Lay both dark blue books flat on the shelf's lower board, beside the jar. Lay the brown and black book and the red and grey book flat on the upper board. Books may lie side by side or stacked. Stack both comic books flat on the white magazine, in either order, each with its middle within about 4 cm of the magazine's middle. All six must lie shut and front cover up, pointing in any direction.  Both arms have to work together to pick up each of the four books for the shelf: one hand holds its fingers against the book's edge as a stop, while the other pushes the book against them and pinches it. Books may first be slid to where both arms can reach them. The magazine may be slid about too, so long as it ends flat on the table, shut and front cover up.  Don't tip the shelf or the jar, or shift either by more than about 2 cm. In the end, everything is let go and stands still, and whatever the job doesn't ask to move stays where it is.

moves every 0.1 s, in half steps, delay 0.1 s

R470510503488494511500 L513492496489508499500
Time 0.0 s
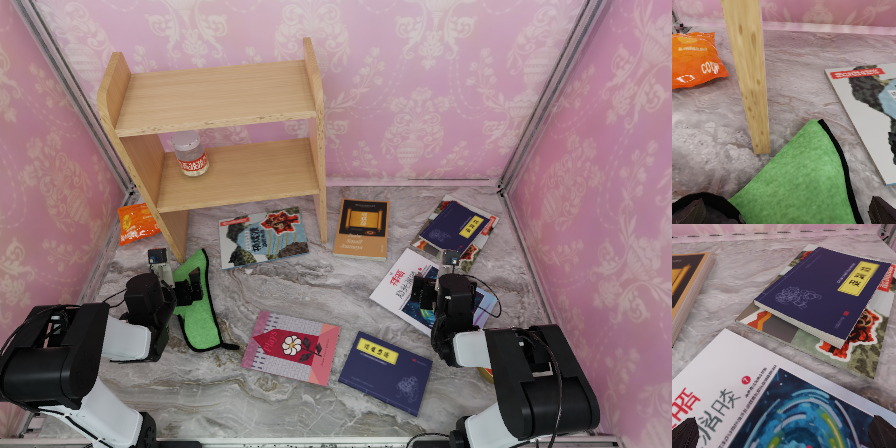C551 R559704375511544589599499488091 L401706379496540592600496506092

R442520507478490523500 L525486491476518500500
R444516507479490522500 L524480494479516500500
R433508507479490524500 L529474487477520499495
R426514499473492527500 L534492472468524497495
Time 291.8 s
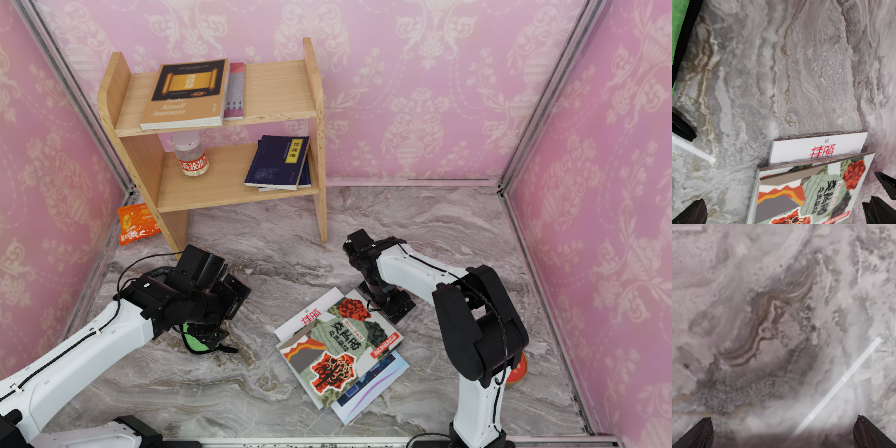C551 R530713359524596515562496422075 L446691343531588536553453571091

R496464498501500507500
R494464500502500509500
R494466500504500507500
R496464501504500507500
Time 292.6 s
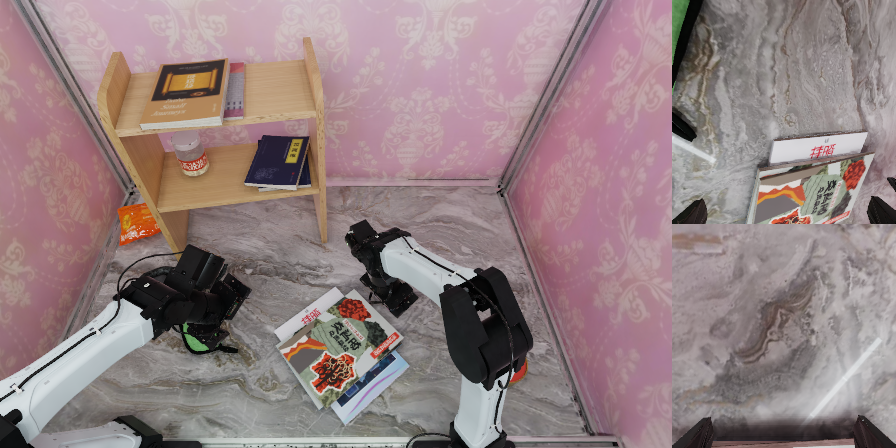C551 R530707361524596516562497421075 L446691343531588536553453571091

R496480496501500507500
R493482495503500506500
R493484495504500507500
R493486495503500506500
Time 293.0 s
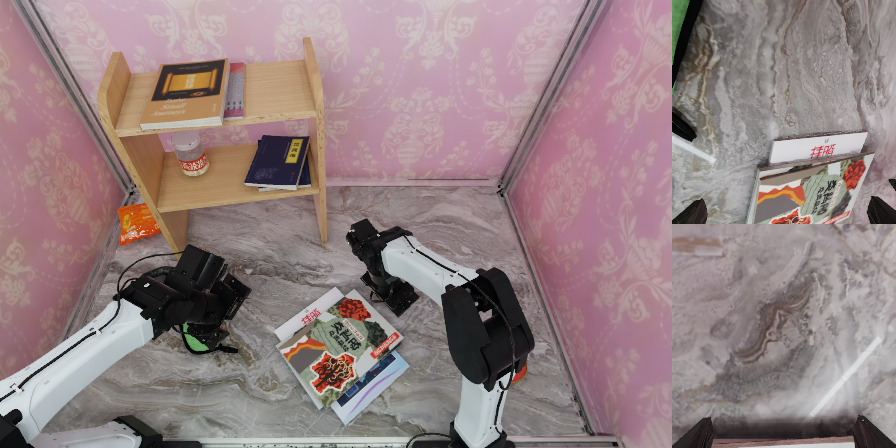C551 R530706361523596516562498421075 L446691343531588536553453571091

R495492494
R497500494
R499504496
R500504497
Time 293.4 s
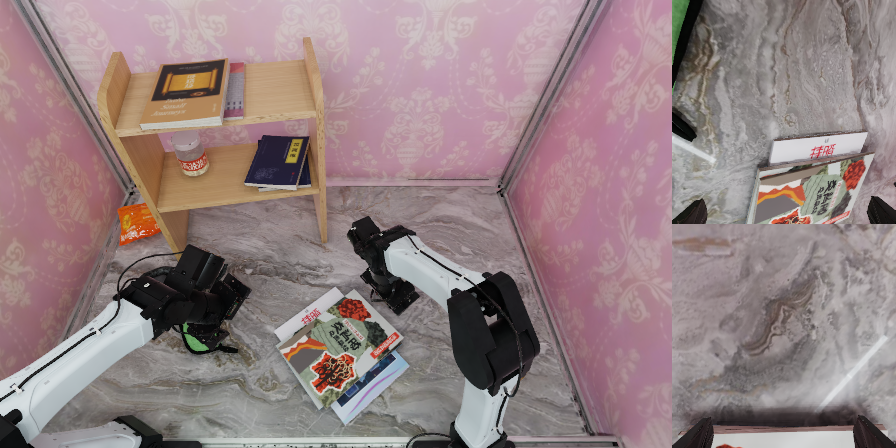C551 R530704361521596517562501421075 L446691343531588536553453571091

R500504497
R500504497
R500504497
R501504499
R501504499
R503504497
R501504499
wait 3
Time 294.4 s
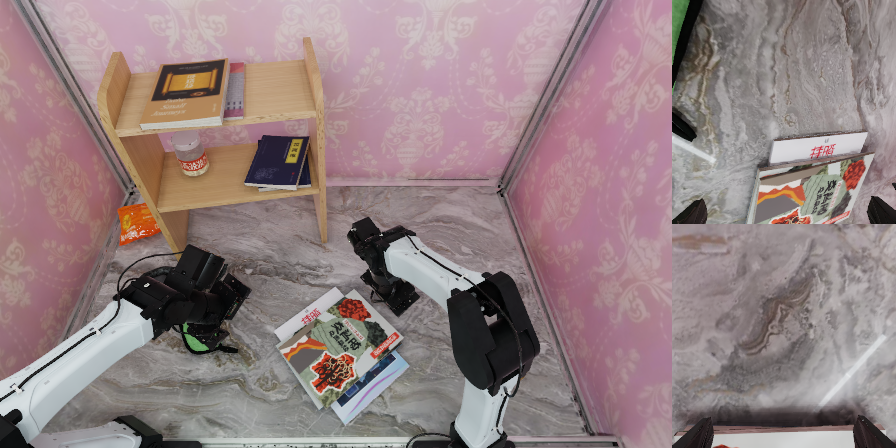C551 R530705360521596516562500421075 L446691343531588536553453571091

R511488503502504509500 L480496510499490501500
R521478505508506517500 L458492522499482501500
R536458508513510523508 L433486531499472501500
R544438516521512527508 L423480534500468503500
R532442520520508522505 L439476528501474501500
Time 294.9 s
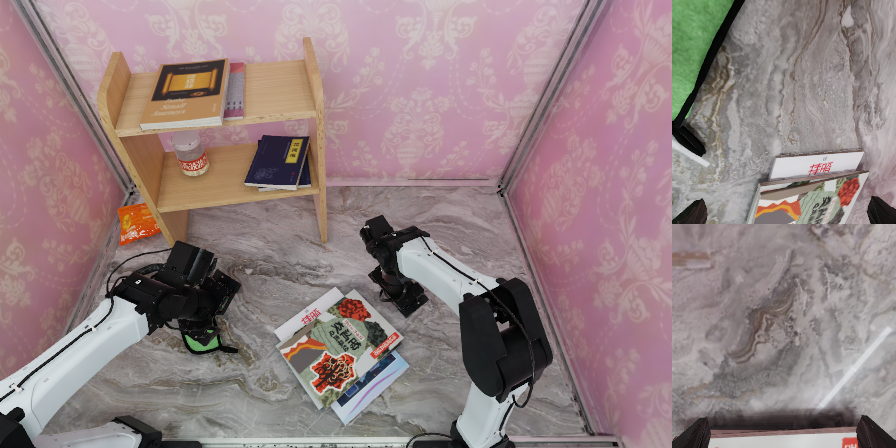C551 R536701360515597518556507417082 L438691347526589538544454577091

R529452517519506518506 L455476522503480500500
R525464513515504516506 L467480517503484500500
R526468508513504515500 L470480514503486500500
R524466511515502514500 L475478514504488502500
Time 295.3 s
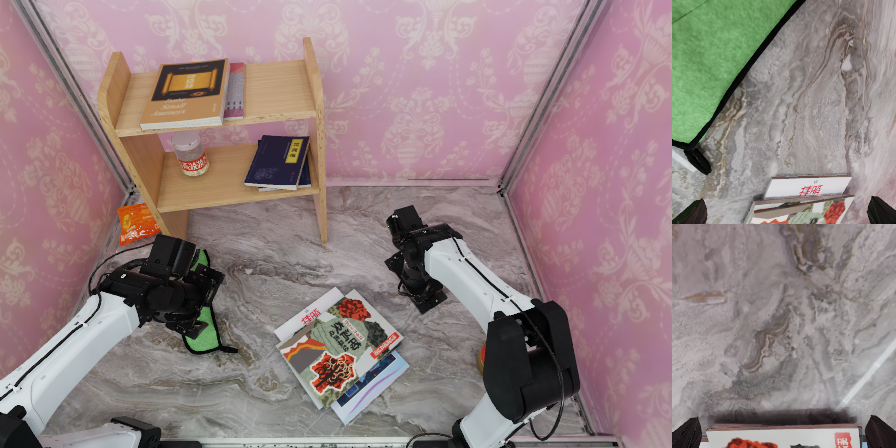C551 R541695361510597523550515415088 L432690349523589540537454581091

R511474512514500509500 L482478513506492500500
R507478510511498506500 L490482509504496502500
R507480510508498503500 L493486507
R511480509508500503500 L495486507
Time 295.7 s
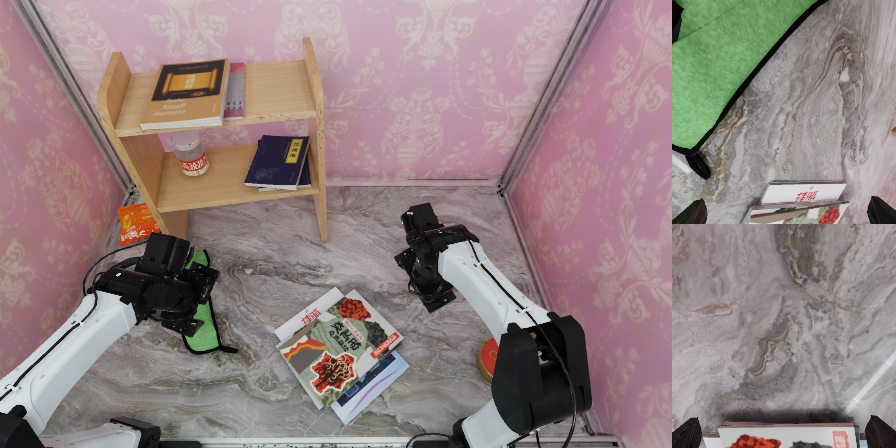C551 R544692361507596527547520414088 L430690350522589541534454582091

R512478508508502503500 L495488507
R514476506508502503500 L498490507
R512476505508500503500 L498490507
R510478505507500502500 L498490507
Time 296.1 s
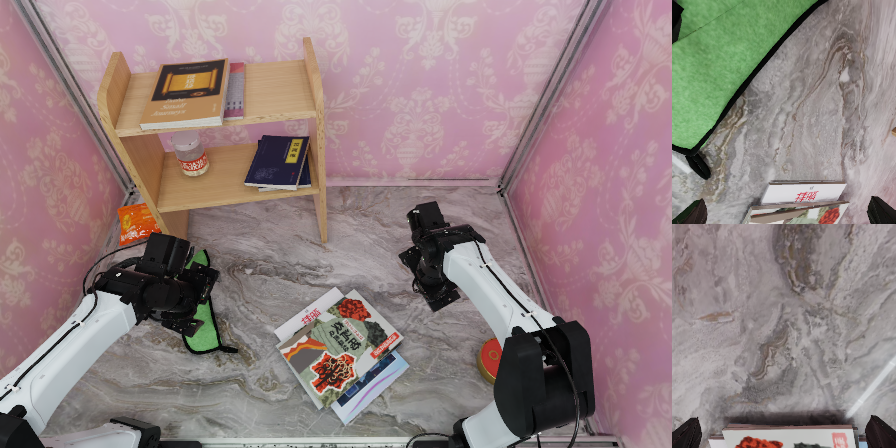C551 R547690361507596528545522413088 L430690350522589541534454582091

R505482506507498502500 L495490507
R503486506506498500500 L495492507
R501486507506498500500 L497490508
R501486507506498500500 L498490507
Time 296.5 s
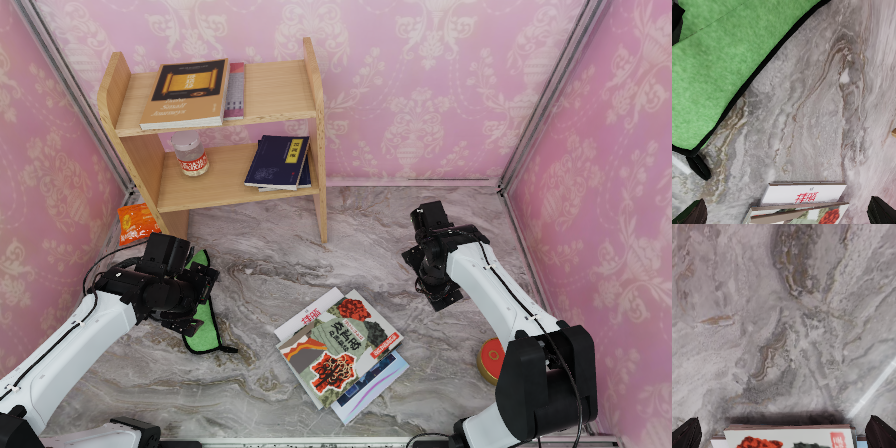C551 R547690360507596528544522413088 L430690350521589541534454582091

R501486507506498500500 L500492506
R500486508507498502500 L500494503
R500488508507498502500
R500490508506498500500
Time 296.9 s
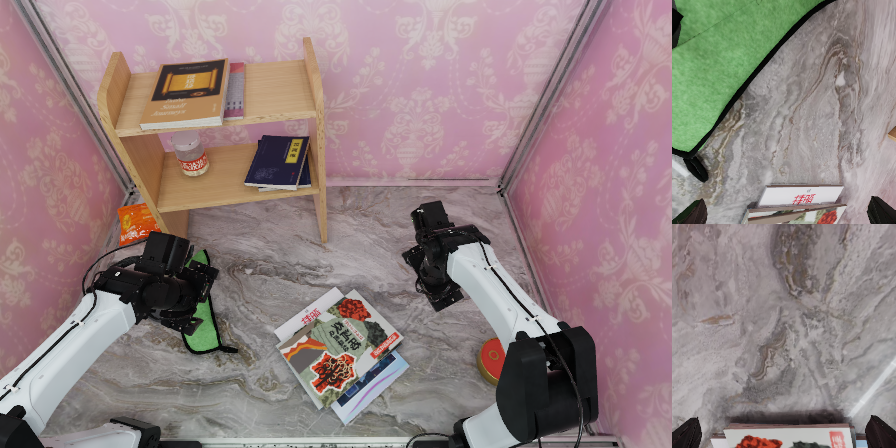C551 R548689360507595529545523413088 L429689350520588542534453582091

R500494508
R500496508
R498498507
R498498507
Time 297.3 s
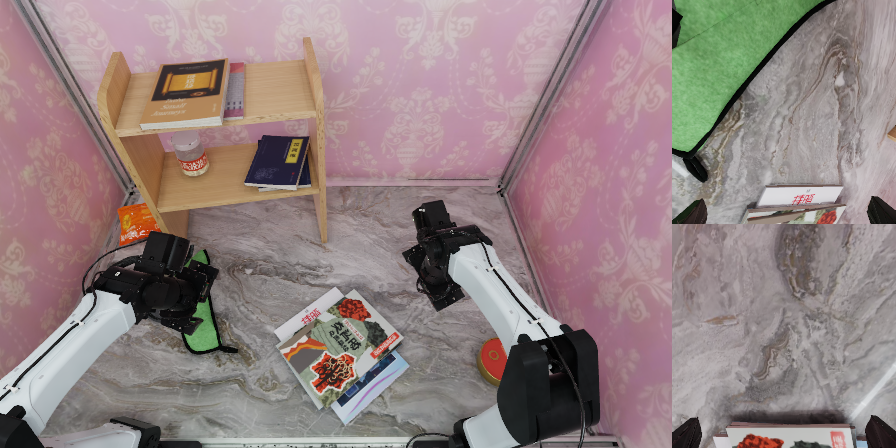C551 R548688361507595530545524414088 L429689351520588542534453582091

R498498504
hold
hold
hold
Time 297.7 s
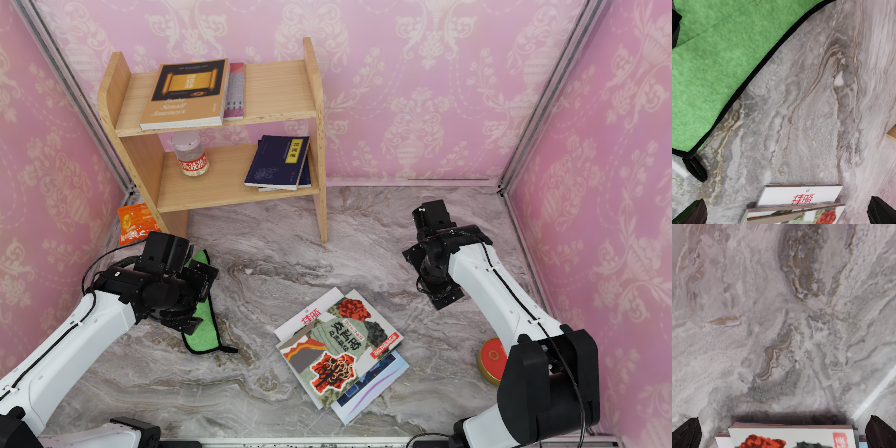C551 R548688361507595531545525414088 L429688351520588542534453582091

hold
hold
hold
hold
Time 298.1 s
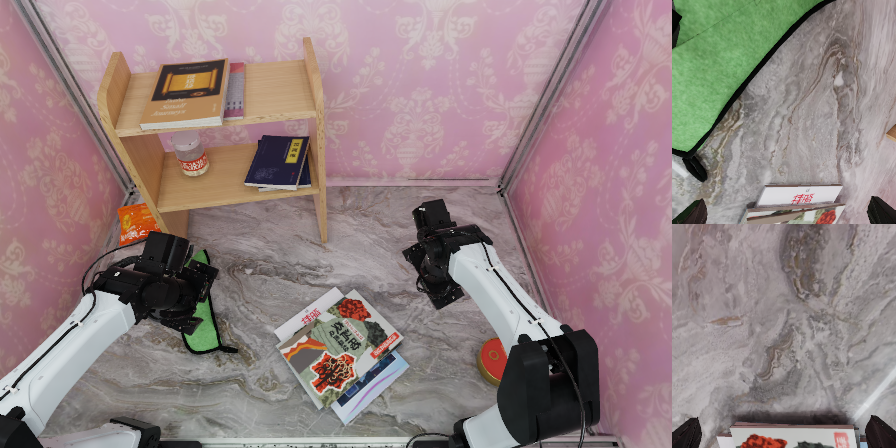C551 R548688361507595531545525414088 L429688351520588542534453582091

hold
hold
hold
hold
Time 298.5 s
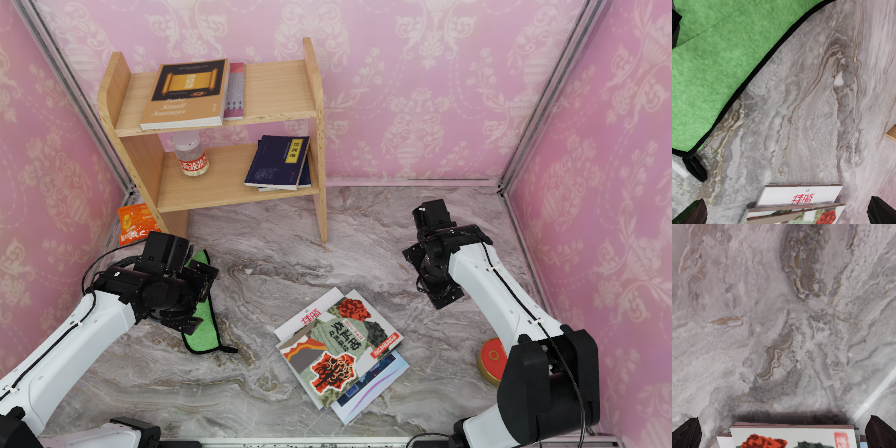C551 R548688361507595531545525414088 L429688351520588542534453582091

hold
hold
hold
